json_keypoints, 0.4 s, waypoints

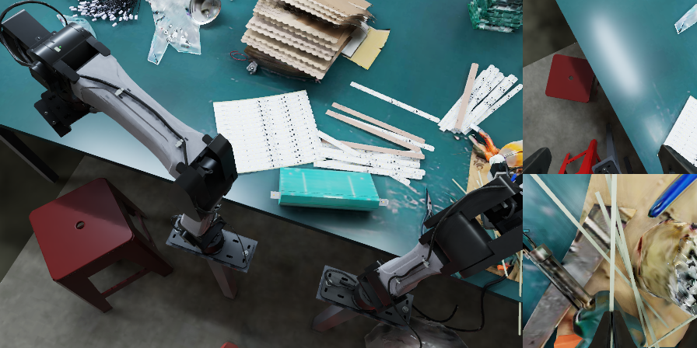R 257 -428 63, 20 -16 -97, 27 -94 21, 4. L 94 455 303, 24 40 -88, 88 -47 2, 92. Camera -211 -1 885, 43 14 -89, 33 -94 1
{"right": {"points": [233.0, -408.5, 179.1, 253.4, -416.5, 60.5, 259.8, -439.3, 65.6]}, "left": {"points": [65.3, 406.3, 408.6, 143.3, 428.3, 303.9, 44.7, 481.3, 301.5]}}

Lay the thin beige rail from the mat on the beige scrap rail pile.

{"right": {"points": [231.7, -410.4, 175.8, 252.4, -424.0, 58.0, 257.6, -442.7, 62.8]}, "left": {"points": [65.2, 406.4, 408.7, 143.1, 428.5, 303.8, 44.5, 481.6, 301.6]}}
